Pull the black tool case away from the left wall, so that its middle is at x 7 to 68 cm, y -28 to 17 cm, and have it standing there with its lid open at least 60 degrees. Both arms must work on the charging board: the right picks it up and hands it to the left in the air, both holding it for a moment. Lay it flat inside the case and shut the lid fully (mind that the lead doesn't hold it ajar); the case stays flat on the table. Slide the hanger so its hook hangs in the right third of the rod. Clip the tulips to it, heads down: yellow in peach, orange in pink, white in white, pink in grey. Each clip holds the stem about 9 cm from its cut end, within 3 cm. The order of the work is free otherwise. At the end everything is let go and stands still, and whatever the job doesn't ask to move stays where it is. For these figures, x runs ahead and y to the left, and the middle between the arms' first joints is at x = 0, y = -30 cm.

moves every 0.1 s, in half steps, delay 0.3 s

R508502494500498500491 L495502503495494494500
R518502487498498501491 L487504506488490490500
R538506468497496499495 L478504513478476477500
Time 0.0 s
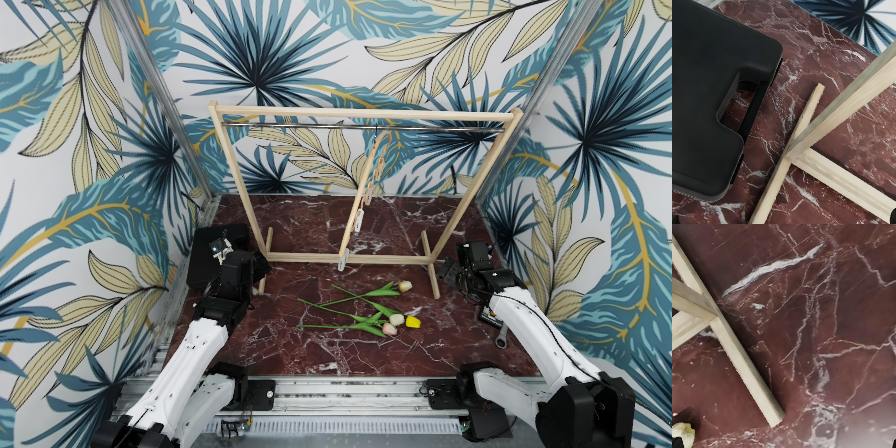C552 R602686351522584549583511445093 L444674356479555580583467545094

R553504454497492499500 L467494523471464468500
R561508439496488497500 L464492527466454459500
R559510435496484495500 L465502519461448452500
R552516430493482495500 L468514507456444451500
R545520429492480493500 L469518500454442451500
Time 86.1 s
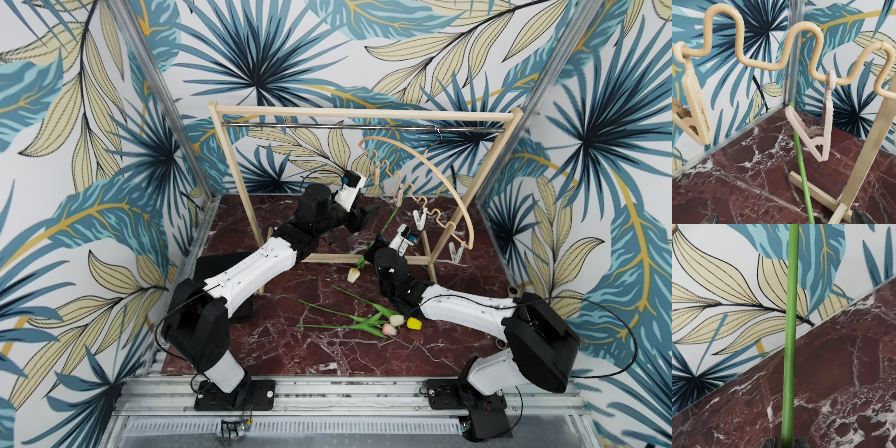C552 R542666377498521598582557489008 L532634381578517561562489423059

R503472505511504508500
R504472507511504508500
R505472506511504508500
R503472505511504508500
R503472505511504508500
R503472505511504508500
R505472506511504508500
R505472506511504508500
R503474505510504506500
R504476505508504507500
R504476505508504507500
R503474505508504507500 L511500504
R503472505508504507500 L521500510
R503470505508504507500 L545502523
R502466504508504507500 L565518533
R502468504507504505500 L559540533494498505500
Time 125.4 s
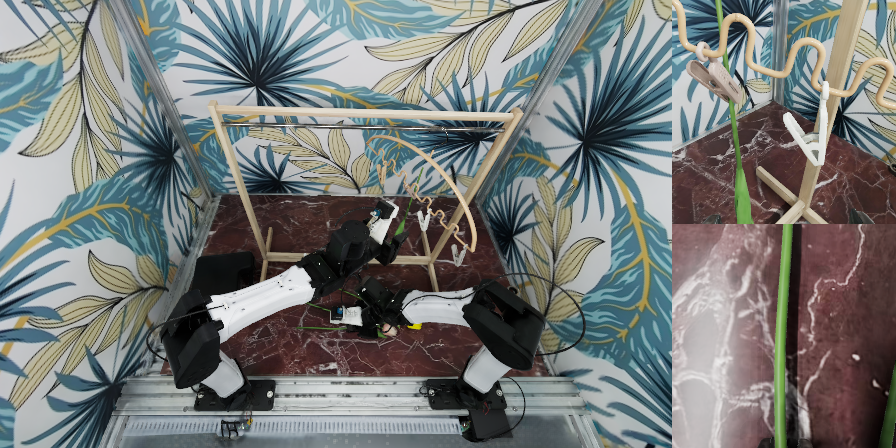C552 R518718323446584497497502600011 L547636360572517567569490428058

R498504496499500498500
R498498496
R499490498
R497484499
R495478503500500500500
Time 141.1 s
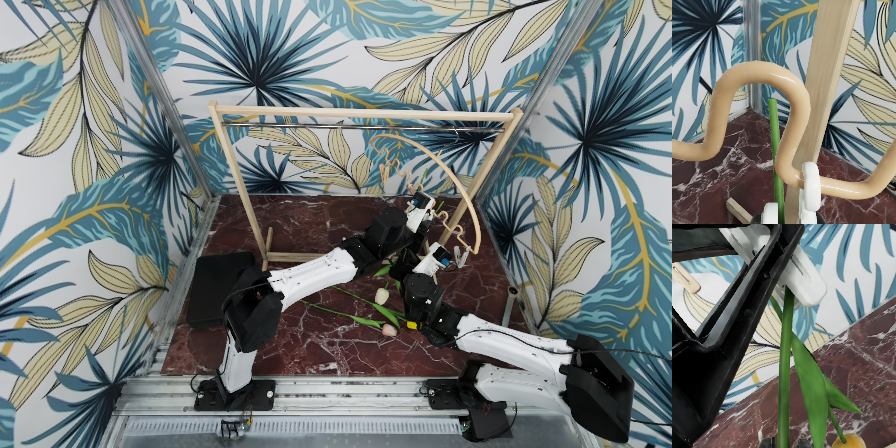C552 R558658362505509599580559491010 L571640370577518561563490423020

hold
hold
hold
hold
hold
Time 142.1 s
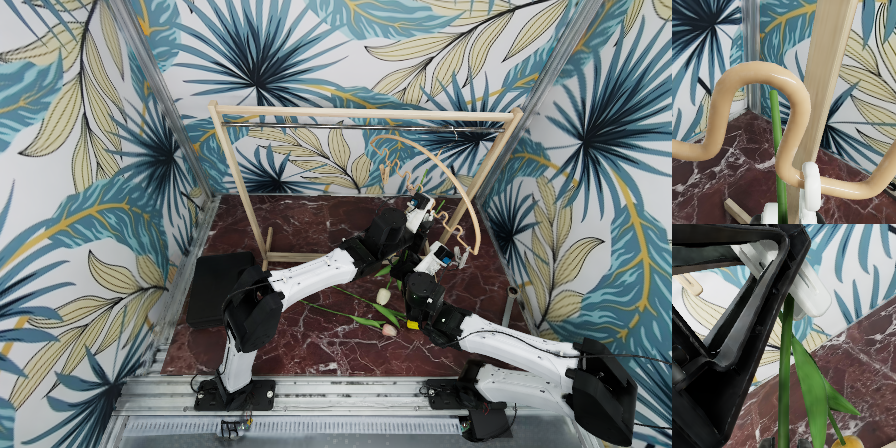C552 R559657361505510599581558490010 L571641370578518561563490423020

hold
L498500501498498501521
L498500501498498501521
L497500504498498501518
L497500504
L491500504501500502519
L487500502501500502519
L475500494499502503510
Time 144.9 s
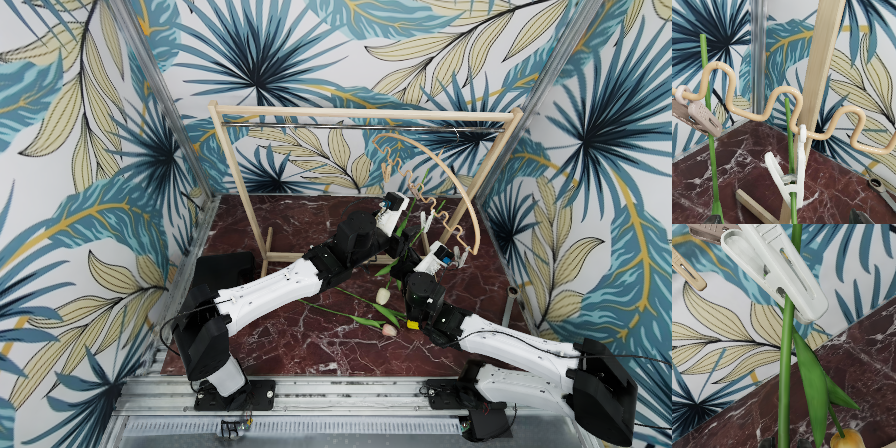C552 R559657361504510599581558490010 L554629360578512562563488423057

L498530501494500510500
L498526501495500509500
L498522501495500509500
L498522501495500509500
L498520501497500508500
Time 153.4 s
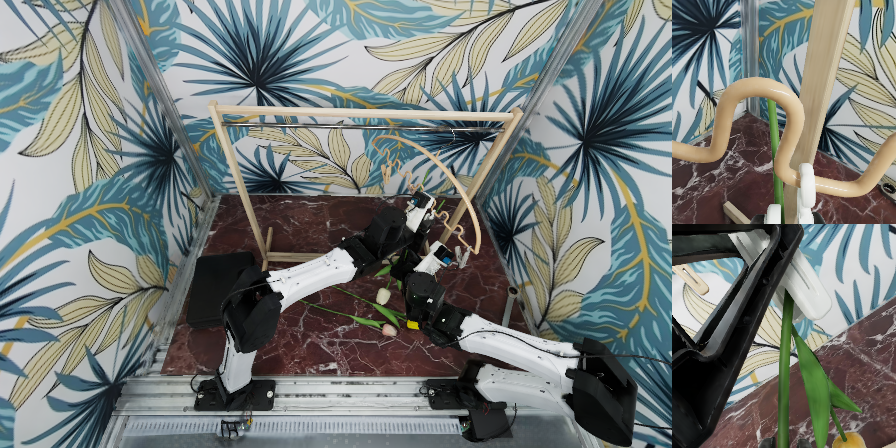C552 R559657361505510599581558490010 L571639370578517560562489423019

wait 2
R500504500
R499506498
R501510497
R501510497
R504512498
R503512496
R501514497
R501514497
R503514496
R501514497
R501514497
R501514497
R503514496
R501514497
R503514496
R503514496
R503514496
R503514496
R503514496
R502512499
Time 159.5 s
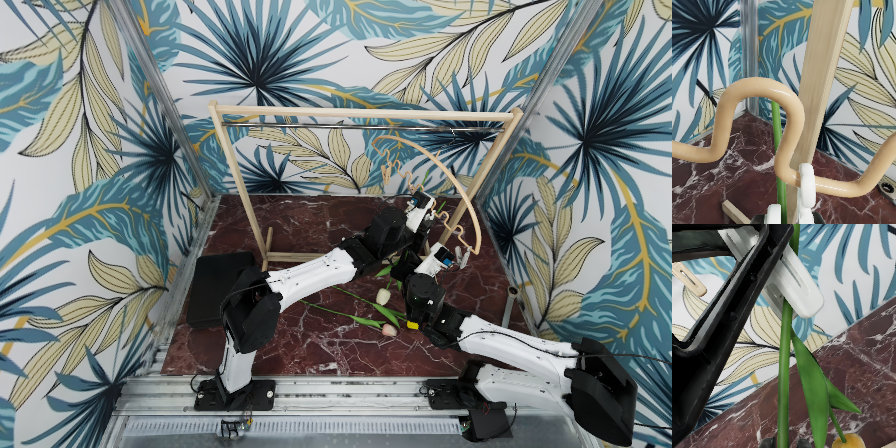C552 R559657361505509599580559491010 L571639369578517560562489423019

R499512498
R501512497
R501512497
R502512499
R502510499
R499510498
R499510498
R499510498
R502510499
R502510499 L500500500500500500522
R499510498 L501502502500500500522
R499510498 L499500503501500502519
R499510498 L499488503
R502510499 L495486503505502497518
R499510498 L490484503505502497518
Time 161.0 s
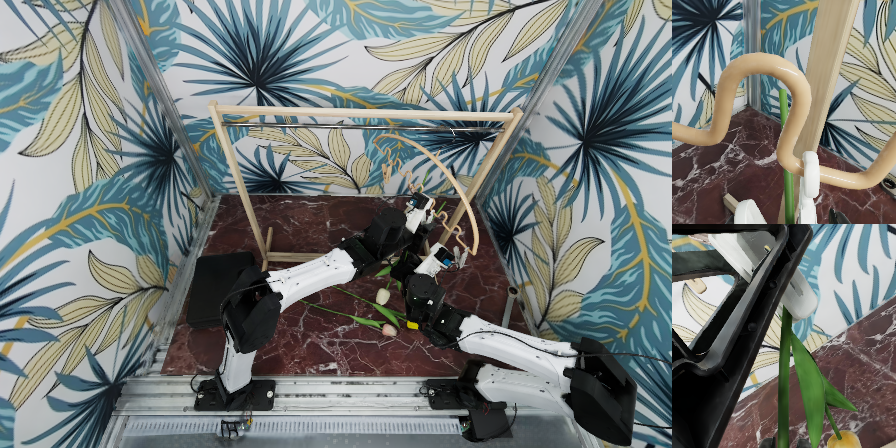C552 R559658361505509599580559490010 L570641370577519561563488423039

R499510498 L480480496507502496510
R499510498 L469466491508502494500
R502510499 L453452476508502494500
R502510499 L450444467508504494500
R502510499 L460444468510504493500
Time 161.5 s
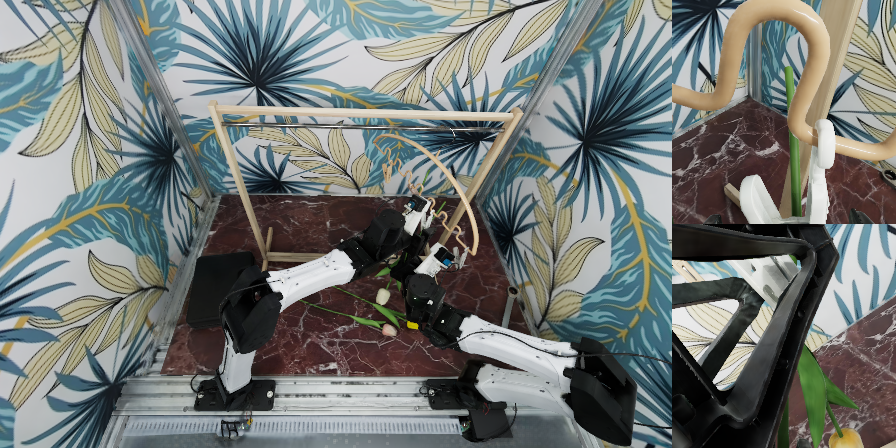C552 R559658361505509599580559490010 L568644369577522560564488424057

R501510497 L466448472509504496500
R501510497 L472456478509504496500
R502510499 L474462479507504496500
R502510499 L475462481507502496500
R502510499 L480462486507502496500
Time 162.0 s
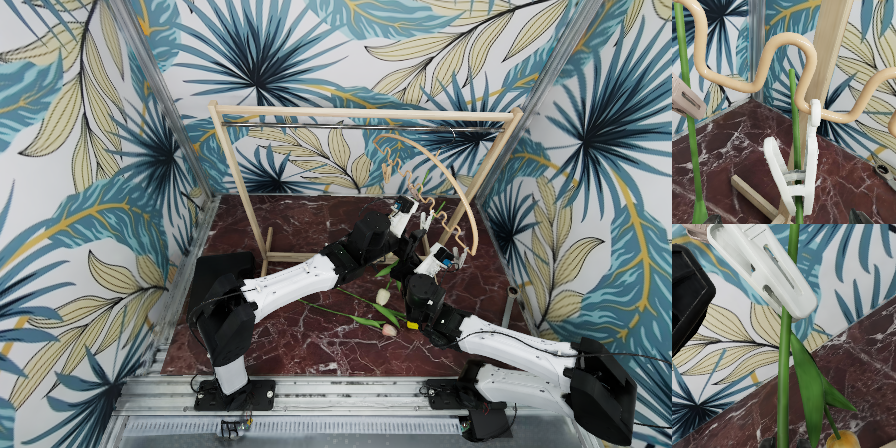C552 R559658361504509599580559491010 L560639364577520560563487424057

R501510497 L482464486507502496500
R501510497 L483466488507502496500
R501510497 L484468490507502496500
R502510499 L483466488507502496500
R502510499 L487466491507502496500
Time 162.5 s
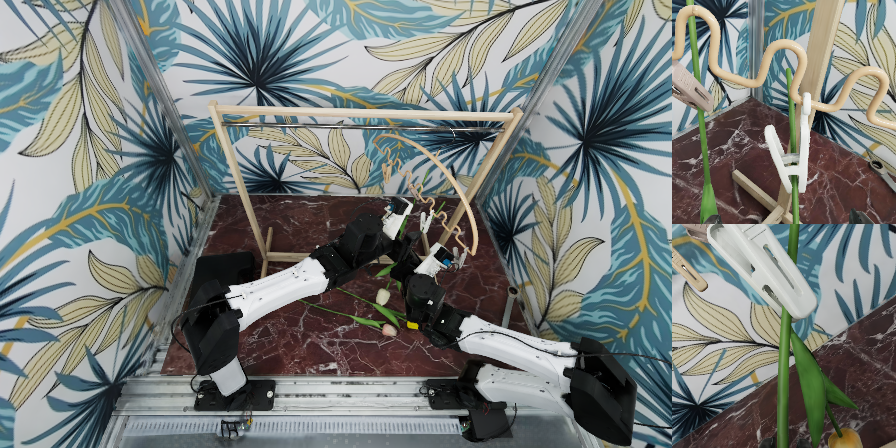C552 R559658361504509599580559491010 L556637361577520560563487423057

R502510499 L490468494507502496500
R502510499 L496472495507502496500
R502510499 L496476497507502496500
R499510498 L497476499507502496500
R499510498 L497474499507502496500
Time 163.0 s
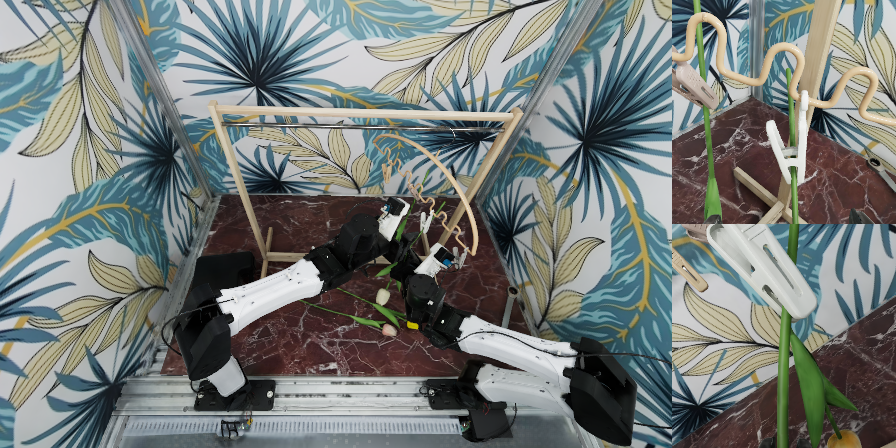C552 R559658361504509599580559491010 L554635359577520560563487423057

R500510500 L497472499507502496500
R502510499 L497472499509502496500
R502510499 L497470499509502496500
R500510500 L497470499509502496500
R502510499 L497470499509502496500
R500510500 L497470499509502496500
R499510498 L497468499509502496500
R499510498 L497470499509502496500
R500510500 L498474501507502496500
R502510499 L499478503507500496500
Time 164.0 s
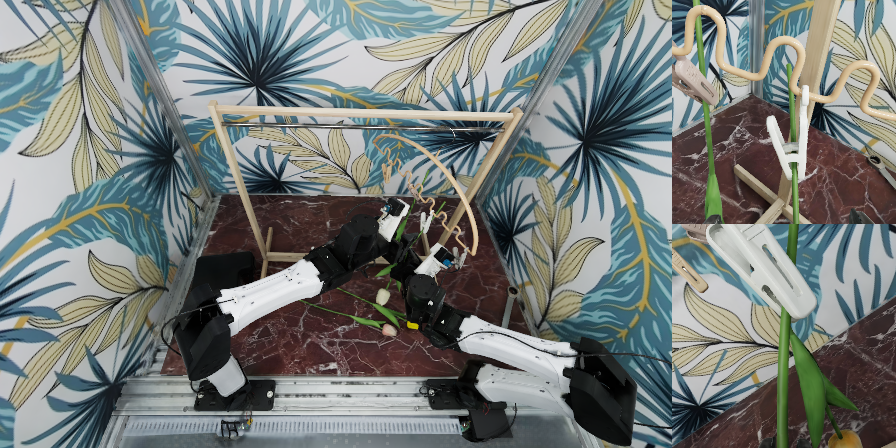C552 R559658361504509599580559491010 L554636359577521560563487423057

R502510499 L499478503505500496500
R499510498 L499478503505500496500
R500510500 L501478502505500496500
R502510499 L501478502505500496500
R502508499 L499478503505500496500
R500508500 L499478503505500496500
R500510500 L499478503505500496500
R500510500 L501478502505500496500
R500508500 L499478503505500496500
R500510500496500497515 L489476519505502497500
R501512502496500497515 L479474535505502497500
R501514506496500497510 L454470574505506497500
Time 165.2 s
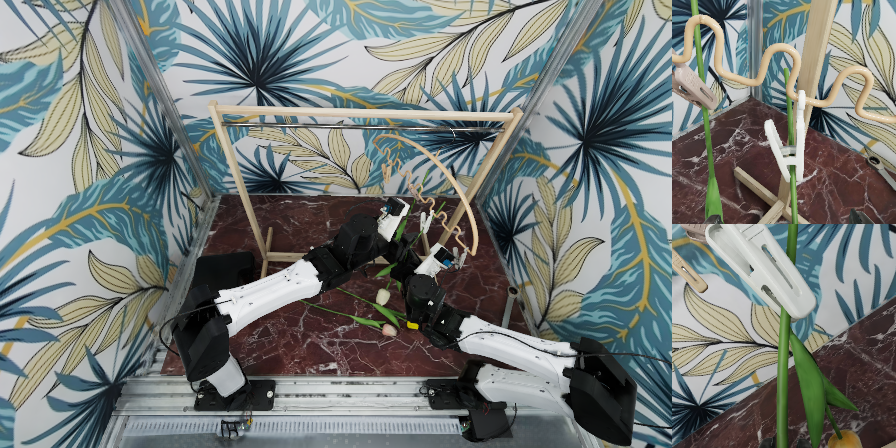C552 R559658361504509599580559491010 L553635359578520560562488423057

R500516509 L438464600504508498500
R501518511497500499520 L421464617504514498500
R501518511500498500520 L418482618501520502500
R501520511501498502510 L418506609498526505500
R502520508 L417520603496528506500
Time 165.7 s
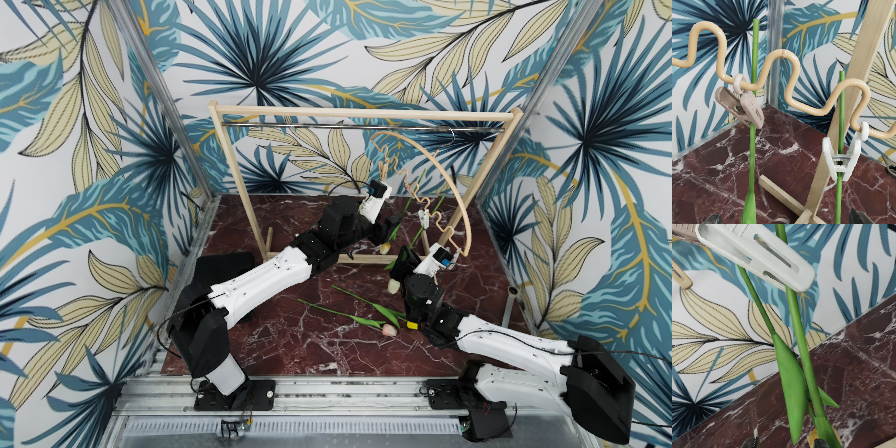C552 R559659362505510599581558490029 L543630372577517561563488424057

R496520500 L432520585497528504500
R494518492 L449516569498528501500
R488518475 L496518542498526501500
R483518461 L529518523498520501500
R478518446 L545520509496516502500
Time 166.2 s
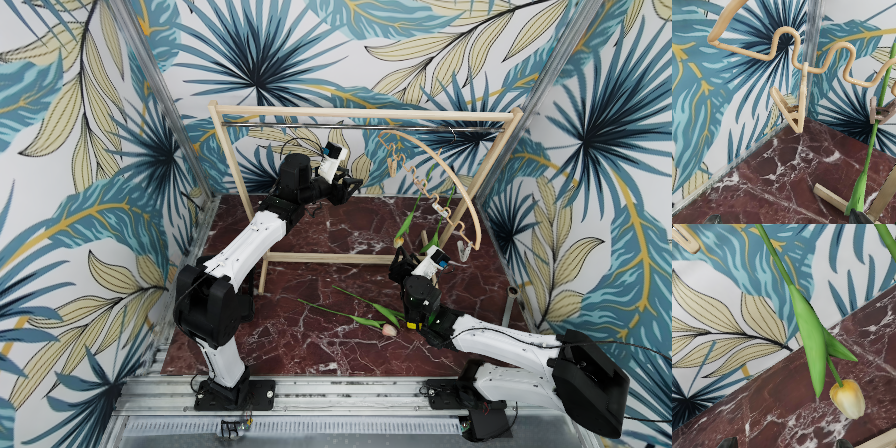C552 R559664363504511599581557490044 L520627398580516558560488421057

R481520438502506504500 L546518502498512501500
R483524444498504496495 L535516503498508501500
R485528452496500488495 L522516505
R489536477488488470490 L517514507
R486544494482476455490 L515514508
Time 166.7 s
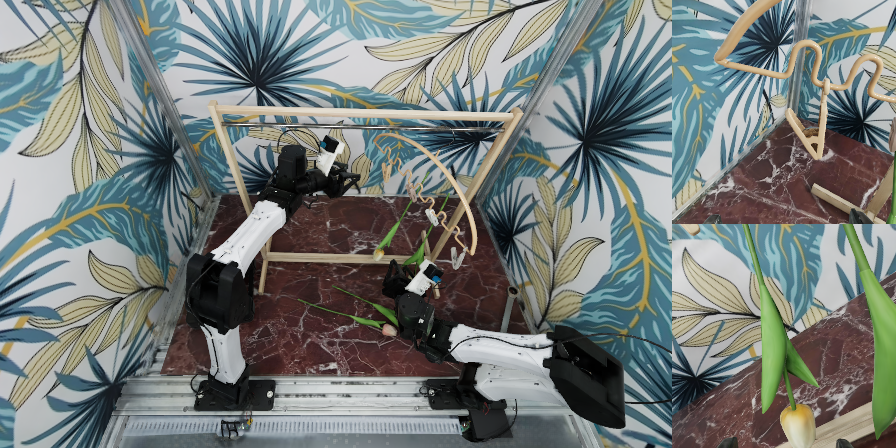C552 R553669354499511599582557494043 L521627402585516551553488416057

R483548506476462443490 L515514508
R478548511473450435490 L515514508
R478550509472442434493 L515514508
R472550503469436433500 L514514506
R469548495469430437500 L511508504
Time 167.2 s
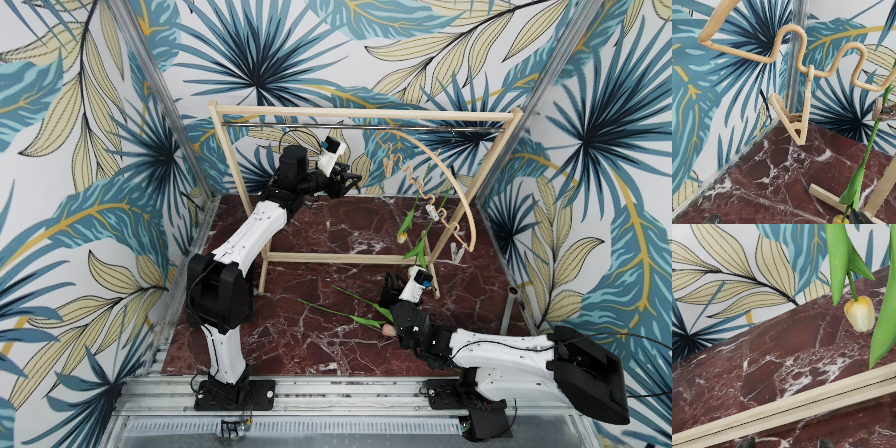C552 R550675350491519598591541500026 L522628401585516551553488416057

R470544488470426439500 L505500502
R476544478470422443500 L503494501
R479546470469418446500 L502494499
R487544460468414453500
R490542452468412458500
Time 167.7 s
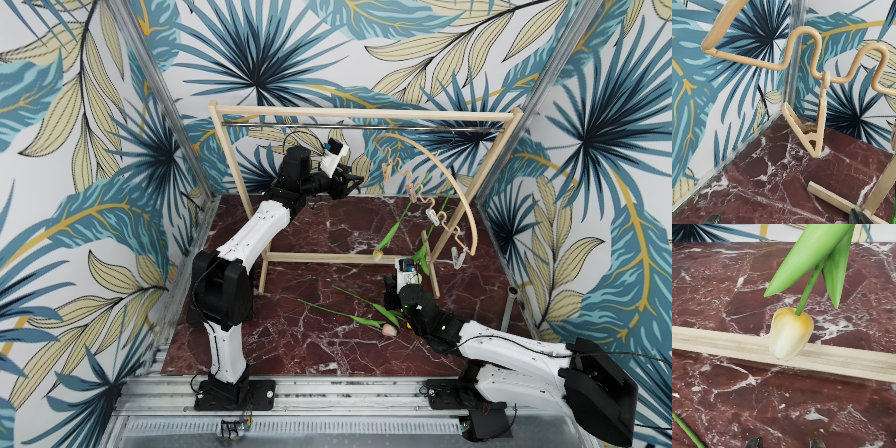C552 R548685353471544585596508528021 L523630402585517550552487415057

R498544441467410465500
R500544433465408470500
R497550435467416478500
R487550437471424487500
R473550453479442494500
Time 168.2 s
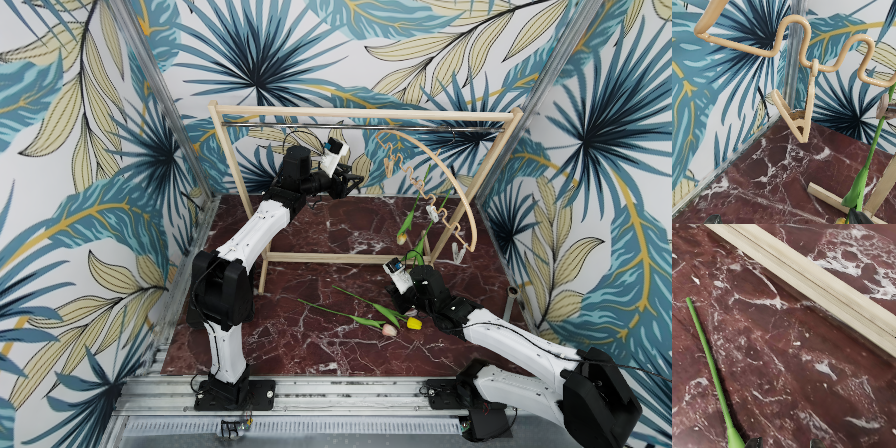C552 R549693348455569557574494567021 L523630402585516550552487415057

R463544476487460500500
R465526493495476504500
R467510505501486506500
R472494507506490508500
R477492503504492507500
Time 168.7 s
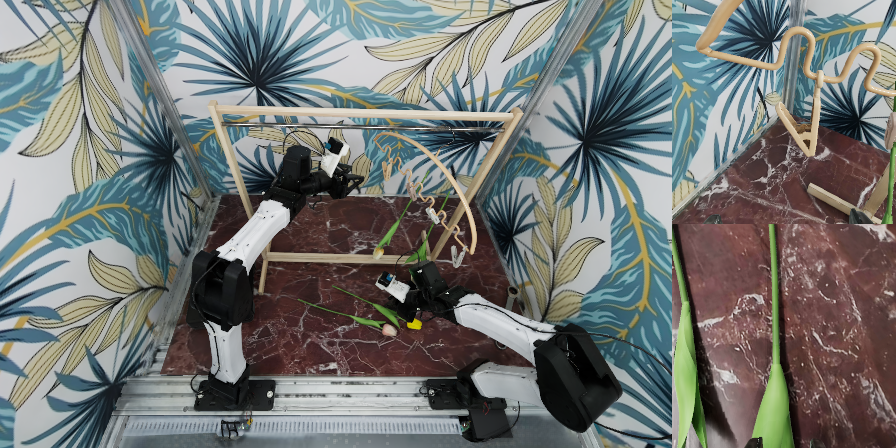C552 R548706340448581527548501588021 L523629402585516549551487415057

R484492499503494505500
R487494495500494504500
R488494495500494504500
R490496494499494503500
R490496494499494503500
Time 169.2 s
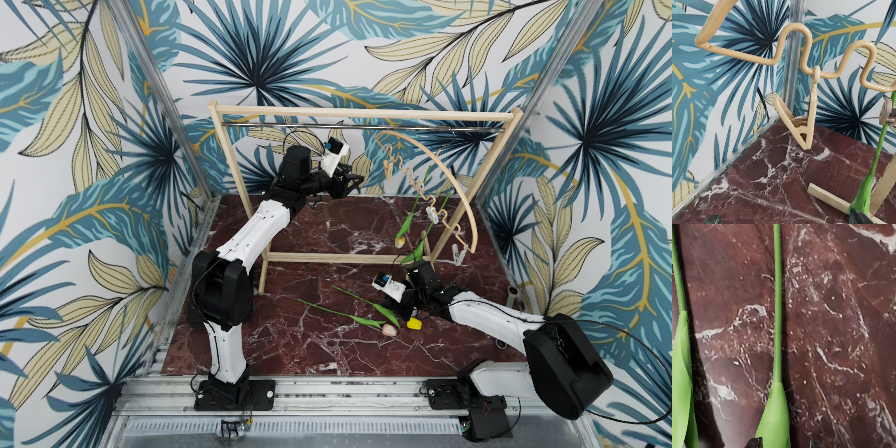C552 R546707342446580527545500589021 L523629402585516549551487415057

R490496494499494503500
R490496494497494504500
R490496494497494504500
R490496494
R491498495
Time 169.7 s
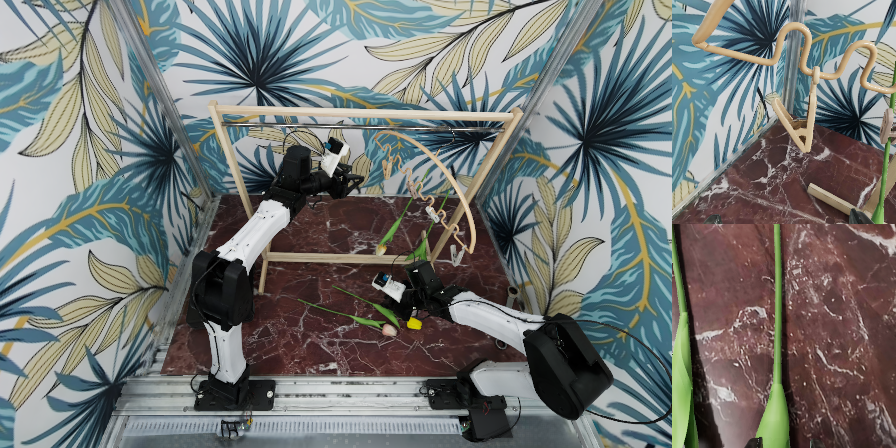C552 R546707342446580527545500589021 L523629402585516549551487415057

R494498496
R494498496
R492496497
R492496497
R494496496
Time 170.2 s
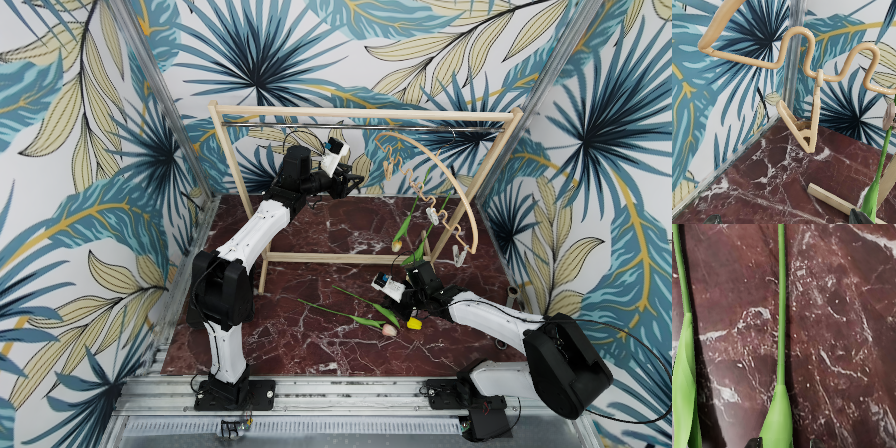C552 R545707341445579526544501590021 L523629402585516549551487415057

R494496496
R492496497
R494496496
R492496497
R492496497
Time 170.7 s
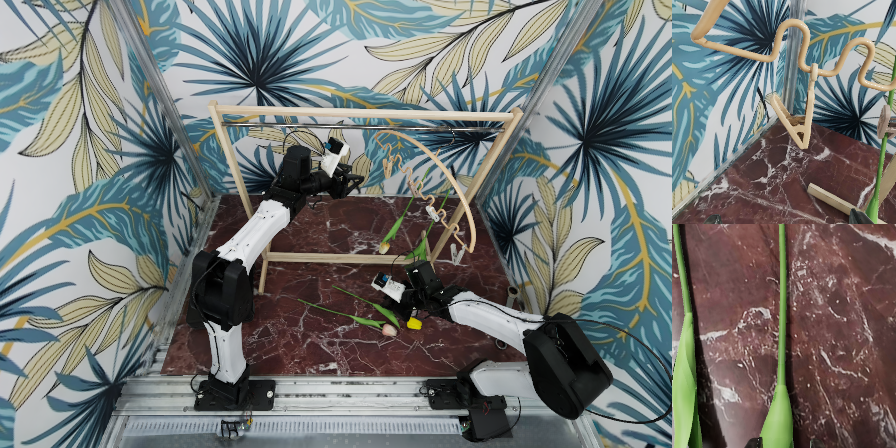C552 R545707341445579526544501590021 L523629402585516549551487415057

R494496496
R494496496
R494496496
R494496496
R494496496
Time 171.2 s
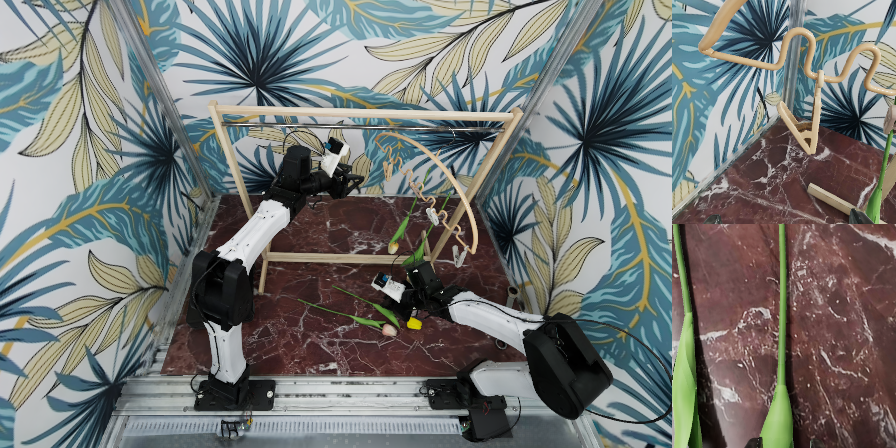C552 R545707341445579526544501590021 L523629402585516549551487415057

R494496496
R495496498
R496498500
hold
hold
